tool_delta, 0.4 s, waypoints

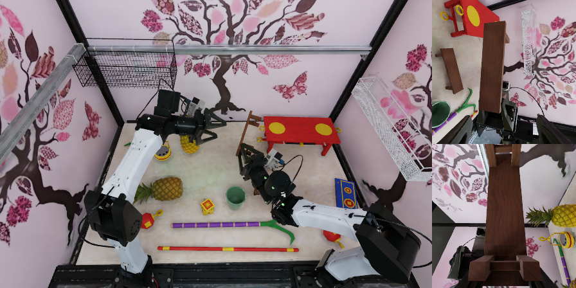R 94 601 462, -45 -12 89, -10 99 9, 48. L 9 534 499, 92 35 19, 37 -92 -11, 73. Camera 880, 0 77 63, 100 0 0

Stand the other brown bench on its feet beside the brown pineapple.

R471470489516486516489 L500502507495495502501
